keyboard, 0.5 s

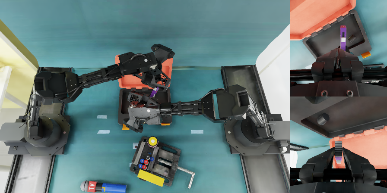R 14 765 351, 31 72 61, -88 -2 47, 16. L 15 695 380, 2 99 13, 88 5 -47, 0. Camera 873, -2 91 42, 100 2 0

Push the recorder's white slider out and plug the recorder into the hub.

R> a9 f1 w8 i1 q1 x16
